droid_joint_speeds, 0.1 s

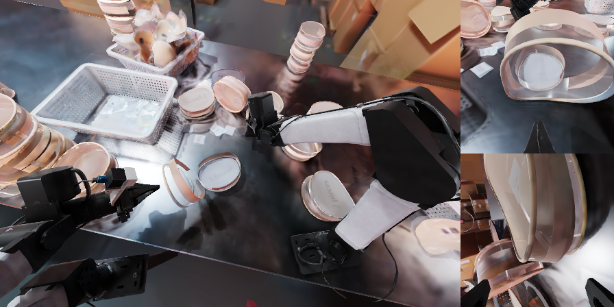R joints 25 112 59 15 26 109, 477 -167 76, 83 -9 -56, -55 7 -83, 93. L joints 3 55 12 -7 60 44, 198 172 105, 37 -85 -38, -92 -40 1, 0. Camera 59 10 530, 47 -12 -87, -12 -99 7

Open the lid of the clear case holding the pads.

[0.00, 0.01, 0.00, 0.00, 0.00, 0.00, 0.00, 0.00, 0.00, 0.00, 0.00, 0.00, 0.00, 1.00]
